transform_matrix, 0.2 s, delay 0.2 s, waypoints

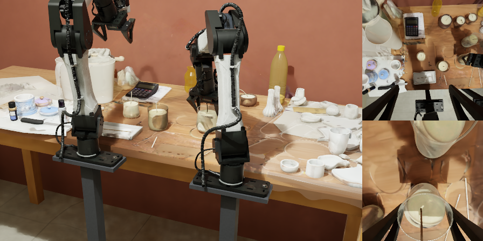R 343 -48 71, 25 -4 -97, -16 -99 0, 77. L 278 258 316, 48 -2 -88, -4 -100 1, 94. Camera -957 -442 602, 86 33 -38, 36 -93 0
right matrix: 0.955 -0.159 0.251 0.343 -0.154 -0.987 -0.041 -0.048 0.254 0.001 -0.967 0.071; gripper: 0.077
left matrix: 0.879 -0.035 0.476 0.278 -0.029 -0.999 -0.021 0.258 0.476 0.005 -0.879 0.316; gripper: 0.094

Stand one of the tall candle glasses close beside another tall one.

right matrix: 0.901 -0.340 0.270 0.373 -0.321 -0.940 -0.114 -0.063 0.293 0.016 -0.956 0.086; gripper: 0.062
